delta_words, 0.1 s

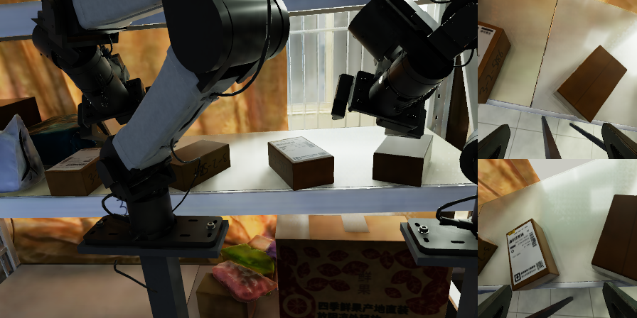R 197 165 573, -12 60 79, 94 34 -11, 92. L -207 158 616, 8 76 65, 98 -18 9, 92. Camera 296, -3 35 94, 100 8 0

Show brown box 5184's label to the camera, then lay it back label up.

R right 2 up 4 away 3 tipaway 2 cw 2 tipleft 1 L left 1 up 1 tipaway 0
